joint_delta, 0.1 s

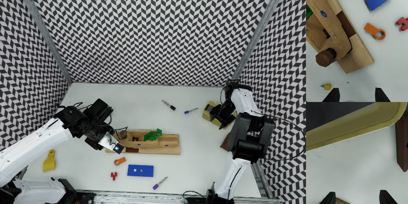R joints -14 112 96 -74 -6 39, 362 -372 108, -1 10 -99, -80 -60 -6, 54. L joints -37 73 68 -70 0 86, 208 151 176, 21 -16 -97, -82 52 -26, 45. Camera -110 -51 817, 65 2 -76, 4 -100 1

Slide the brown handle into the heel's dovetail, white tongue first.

R453457455528484589501 L500500500500500500499
